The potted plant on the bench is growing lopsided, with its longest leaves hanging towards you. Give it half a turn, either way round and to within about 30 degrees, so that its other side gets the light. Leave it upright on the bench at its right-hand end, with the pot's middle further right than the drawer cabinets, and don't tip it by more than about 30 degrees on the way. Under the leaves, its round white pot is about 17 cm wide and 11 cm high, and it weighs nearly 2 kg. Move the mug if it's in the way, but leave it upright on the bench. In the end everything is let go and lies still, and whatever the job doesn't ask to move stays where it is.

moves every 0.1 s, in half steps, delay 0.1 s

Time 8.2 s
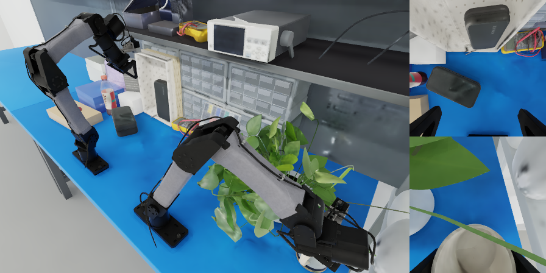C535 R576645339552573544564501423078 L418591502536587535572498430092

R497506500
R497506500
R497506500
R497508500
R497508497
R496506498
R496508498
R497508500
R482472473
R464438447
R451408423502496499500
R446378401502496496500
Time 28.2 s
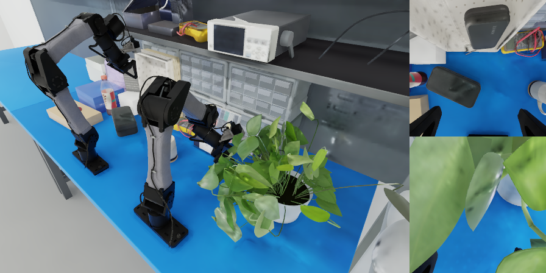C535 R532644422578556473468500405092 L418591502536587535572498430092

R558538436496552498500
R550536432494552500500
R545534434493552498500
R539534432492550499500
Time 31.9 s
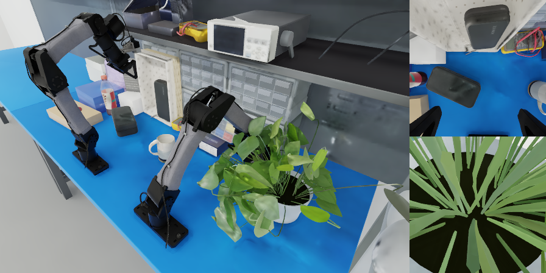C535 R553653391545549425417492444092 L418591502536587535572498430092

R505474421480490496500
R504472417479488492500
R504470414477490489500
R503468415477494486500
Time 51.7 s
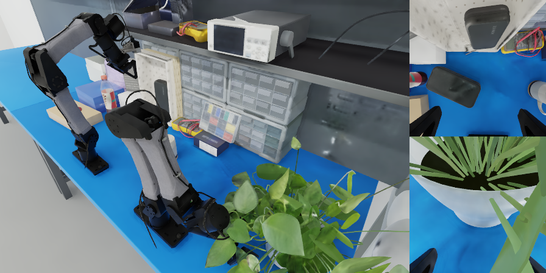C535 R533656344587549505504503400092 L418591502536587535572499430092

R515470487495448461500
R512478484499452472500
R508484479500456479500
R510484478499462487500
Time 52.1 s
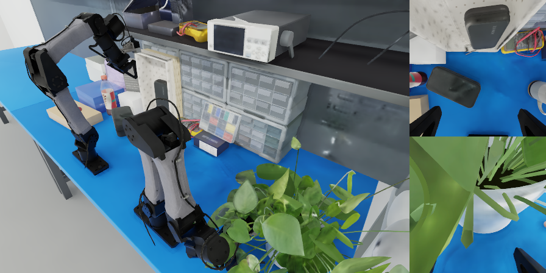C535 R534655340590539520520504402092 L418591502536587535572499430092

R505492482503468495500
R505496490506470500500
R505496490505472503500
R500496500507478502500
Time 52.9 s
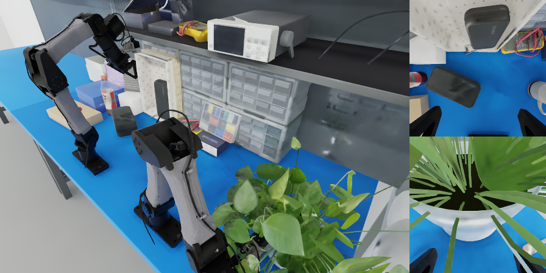C535 R540653330583539539544495411092 L418591502536587535572499430092

R504496520513478502500
R505496524514478504500
R510494523514478501500
R506492522514482501500
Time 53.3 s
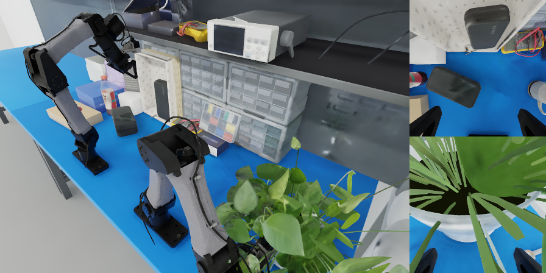C535 R543654329579541545552494415092 L418591502536587535572499430092

R499492523514488501500
R496490522516492500500
R497490521516494500500
R497490518516494500500
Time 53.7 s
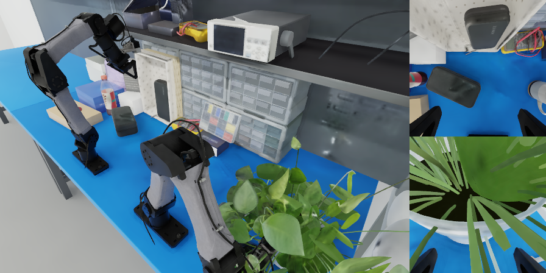C535 R543654330577542548555495417092 L418591502536587535572499430092

R497490518516494500500
R498490515514496501500
R498494513511498501500
R497496508507498502500
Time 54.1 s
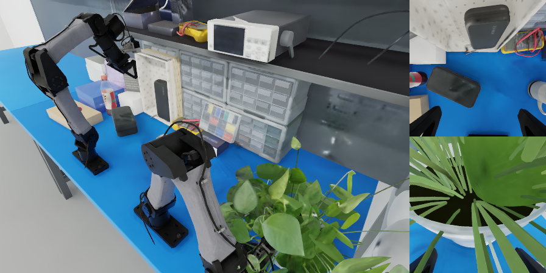C535 R543653331576539552557498418092 L418591502536587535572499430092

hold
hold
hold
hold
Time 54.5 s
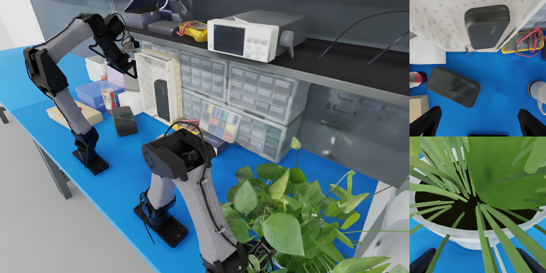C535 R543652332575538554558500418092 L418591502536587535572499430092

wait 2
R512496505
R523492514502498499500
R529490517
R527488513
R522486510499502496500
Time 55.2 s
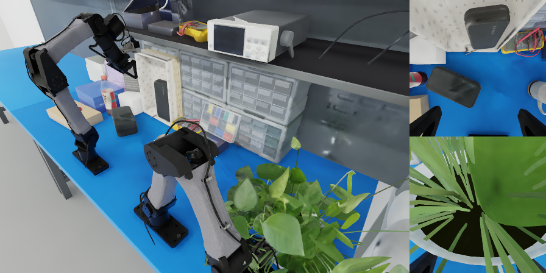C535 R545652335574538556560502420092 L418591502536587535572499430092

R522484516500498494500
R518480530500494494500
R516478542503488495500
R519474555505478496500
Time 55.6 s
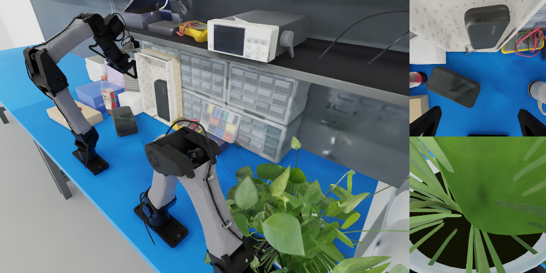C535 R547652334574538555558503419092 L418591502536587535572499430092

R525470571507468496500
R532470579506460498500
R530472583509458498500
R522472582513458497500
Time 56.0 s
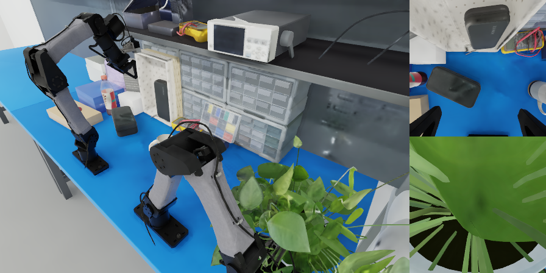C535 R552652336568543560566501424092 L418591502536587535572499430092

R516472585517458498500
R513472587520458498500
R511472591521458500500
R508474597521456503500
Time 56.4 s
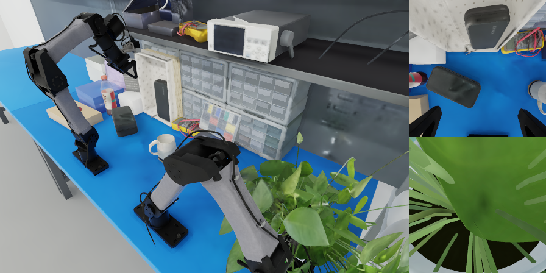C535 R557652339558544568576500435092 L418591502536587535572499430092

R503474601521456506500
R497476603519456510500
R492476606519454515500
R490478610514452519500
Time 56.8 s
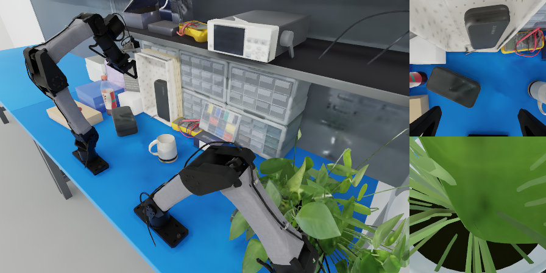C535 R562651345546545577586498450092 L418591502536587535572499430092

R490478613511450522500
R488478620511456519500
R486480624513462515500
R475482629520472514500
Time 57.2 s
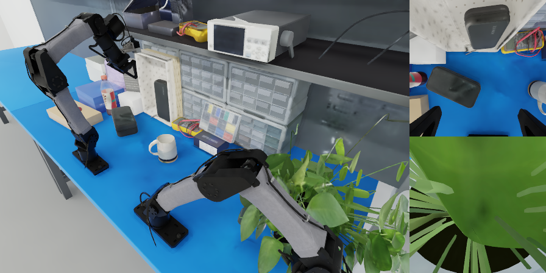C535 R566651351532548582594498465092 L418591502536587535572499430092

R466484628526480514500
R458484628527484516500
R452484627526486517500
R453482632519484515500
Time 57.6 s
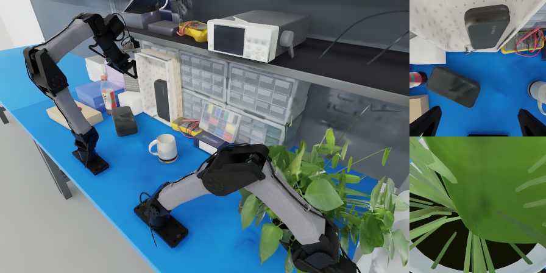C535 R566651362527543586596498472092 L418591502536587535572499430092

R451482636515484514500
R455478627512486514500
R459476611511488512500
R466474588509490511500
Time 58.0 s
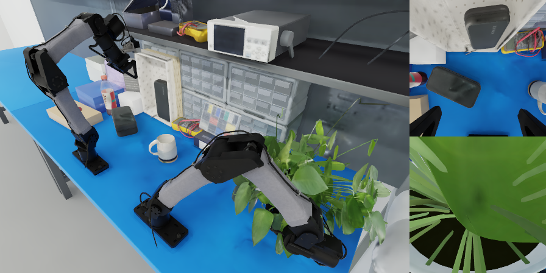C535 R563652375522541588597500475092 L418591502536587535572499430092

R471472573509492508500
R479484540502496506500
R483492517495498504500
R487498506494498502500
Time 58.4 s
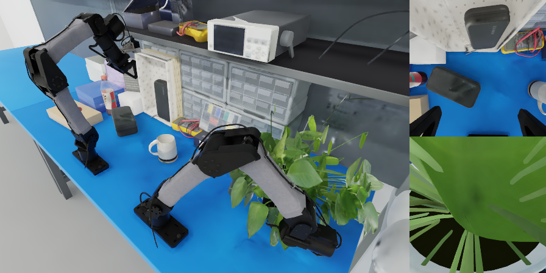C535 R562652378522541588597501475092 L418591502536587535572499430092

R485498495491498502500
R483500483491498502500
R482500476491498502500
R481500472490498504500
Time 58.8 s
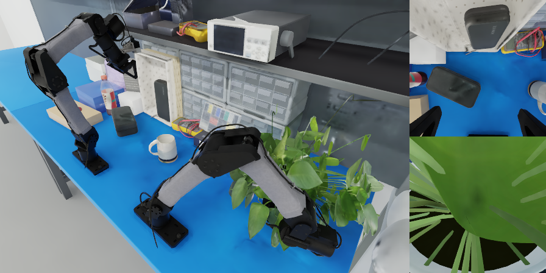C535 R562652378522542588597500476092 L418591502536587535572499430092

R481500472492500507500
R484504469491500505500
R485506468491502505500
R487508467491502505500
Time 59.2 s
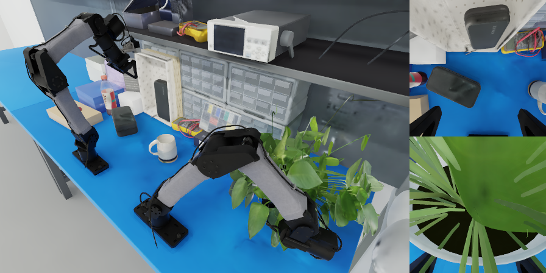C535 R561651376521542588597499477092 L418591502536587535572499430092

R486510469492500507500
R489510475492500507500
R487512482492500507500
R485514486494500508500
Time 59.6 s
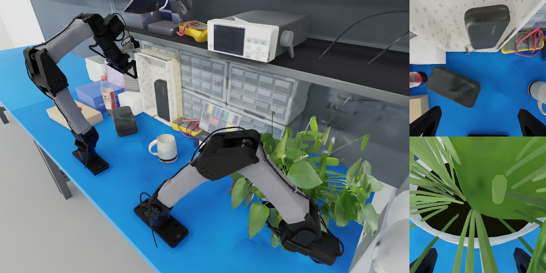C535 R561651373522543588597498477092 L418591502536587535572499430092

R487514488494500508500
R487514488494502508500
R487514488495502510500
R488512489497502508500
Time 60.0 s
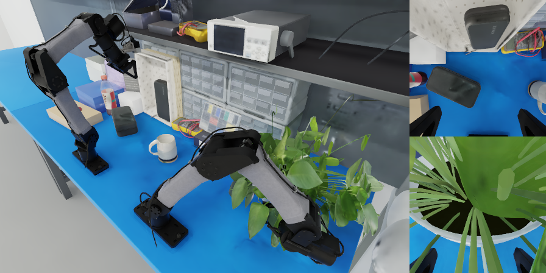C535 R561651373522544587597498477092 L418591502536587535572499430092

R489510494498500507500
R490508498
R493506501
R496502501
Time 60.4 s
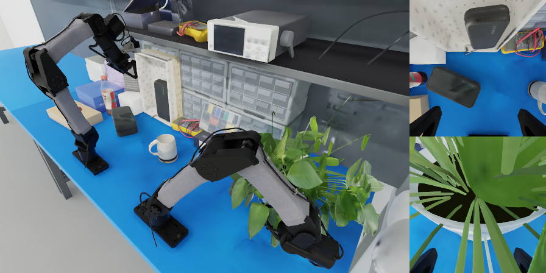C535 R560652372521546586597500477092 L418591502536587535572499430092

hold
hold
hold
R509500498502508499500
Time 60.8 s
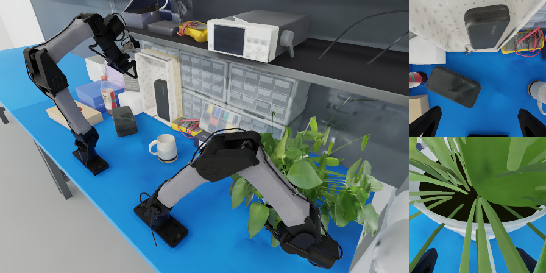C535 R559653372520546586597501477092 L418591502536587535572499430092

R516500494500516497500
R518500490500528494500
R524488487498536489500
R527468485495540483500
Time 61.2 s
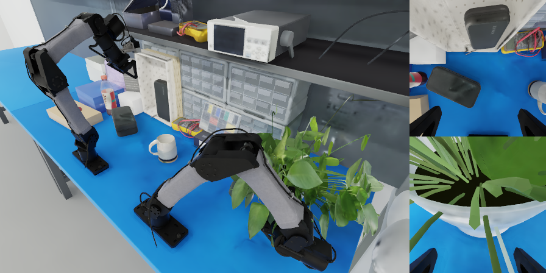C535 R557657372523547585595507471092 L418591502536587535572499430092

R535452482495542476500
R534452484495542476500
R529456485496542477500
R529458488496542477500
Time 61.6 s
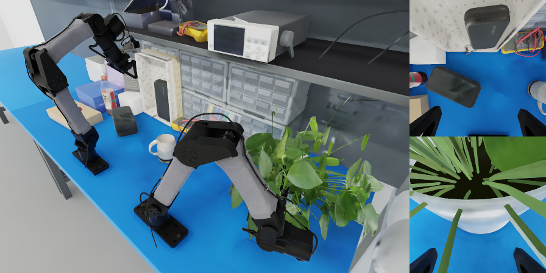C535 R554657372538548579588507453092 L418591502536587535572499430092

R529456488494544478500
R529452491495546476500
R532448494493548474500
R531442496495550470500
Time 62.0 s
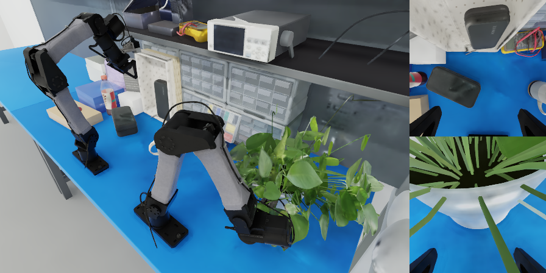C535 R550657373553549569576509436092 L418591502536587535571499430092

R534438502495550467500
R535432501498552464500
R539428495498556462500
R542426490497552460500
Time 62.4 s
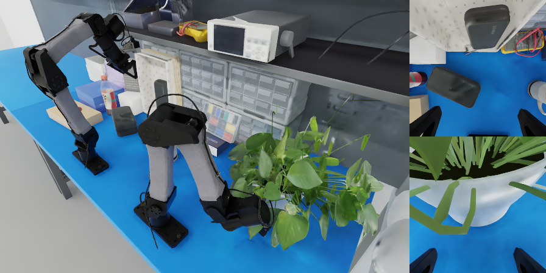C535 R546658376566550556561508421092 L418591502536587535571499430092

R542426487497546460500
R543424486498544462500
R538424488498542462500
R526432496497546466500
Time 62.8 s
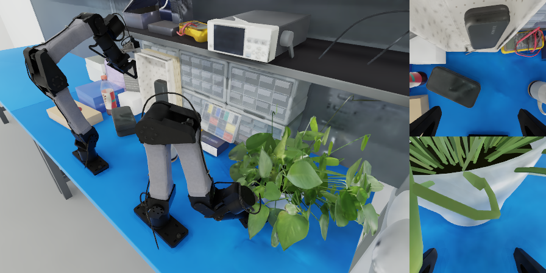C535 R545659376576549543546507412092 L418591502536587535571499430092

R517438501498554470500
R518438505498556470500
R523432501496560469500
R530420495501562462500
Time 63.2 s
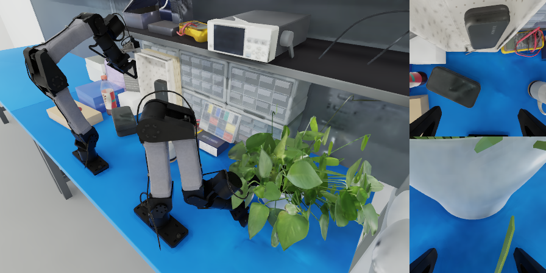C535 R541662382580554527530503405092 L418591502536587535571499430092

R533412495504564456500
R532412494507566454500
R529416496509568452500
R523434501507568457500
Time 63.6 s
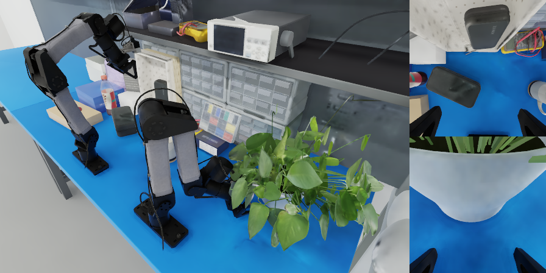C535 R540661386586551507511495401092 L418591502536587535571499430092

R522442507507568459500
R526442514508564464500
R520454517506560473500
R515460514508552482500
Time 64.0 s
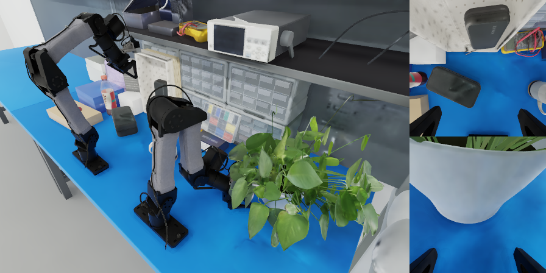C535 R540660390588545486489490401092 L418591502536587535571499430092

R509468513508546491500
R506468510510542494500
R510466515512538492500
R517460520513536491500
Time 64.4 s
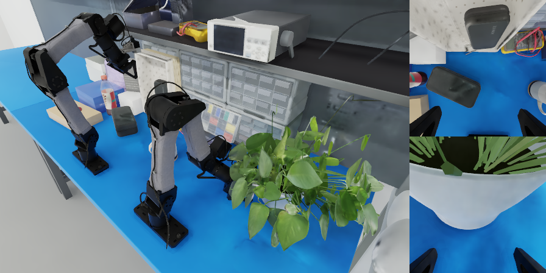C535 R542659394583547471472490404092 L418591502536587535571499430092

R521460521513534491500
R527460524512534489500
R527464522512532489500
R524466519511528488500
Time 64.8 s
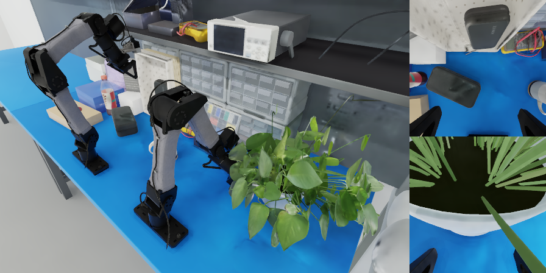C535 R545657398577552462460493409092 L418591502536587535571499430092

R523468511508528488500
R522468510507528486500
R524468509507530486500
R522468504505530485500
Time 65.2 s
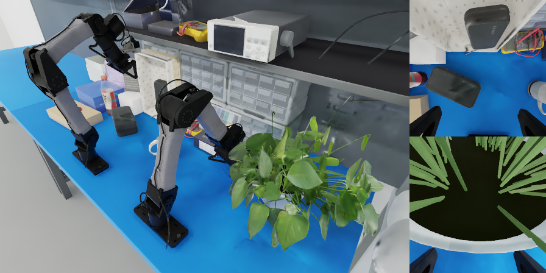C535 R548657401570556456450494414092 L418591502536587535571499430092

R524468503504530483500
R524470503501530483500
R521468500500524482500
R517468498500516482500
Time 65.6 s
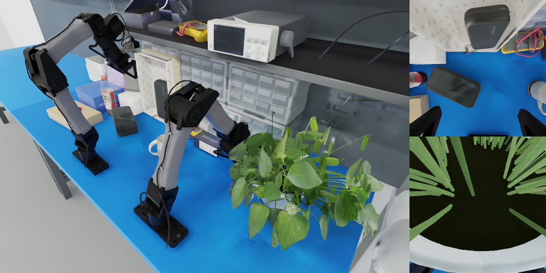C535 R549657402564558449442494419092 L418591502536587535571499430092

R513466494498510480500
R517466498498508480500
R520466501500508479500
R521464503500506479500
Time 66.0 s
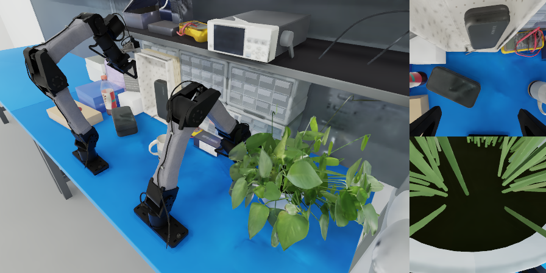C535 R549657401561558446438493422092 L418591502536587535571499430092

R520470504501504480500
R513478502500502484500
R511484504501502489500
R510488505503500492500
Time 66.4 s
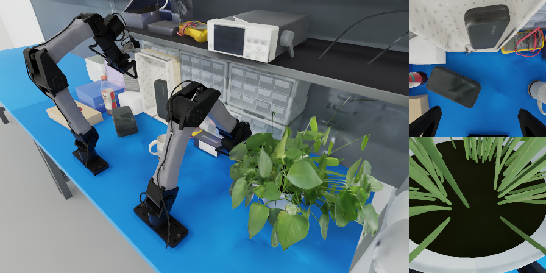C535 R550654401563553444436496424092 L418591502536587535571499430092

R507492508503500495500
R504496507
R502496506
R501498504
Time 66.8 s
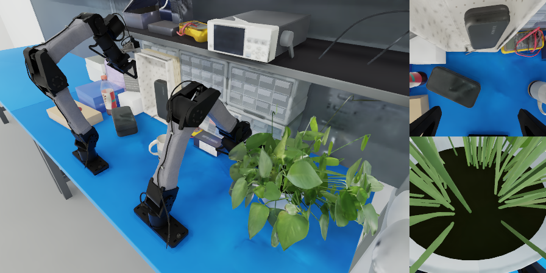C535 R551653401564552444435498424092 L418591502536587535571499430092

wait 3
R507496486497500503500
R513492470493502501500
R517490464491502502500
R514490458489504502500
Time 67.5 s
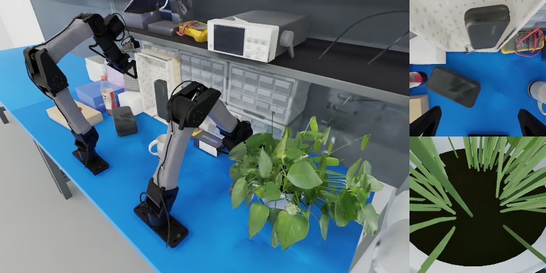C535 R553653400564552443435499424092 L418591502536587535571499430092

R514488464489502502500
R517484459487502501500
R521478445485500498500
R523472429481496493500
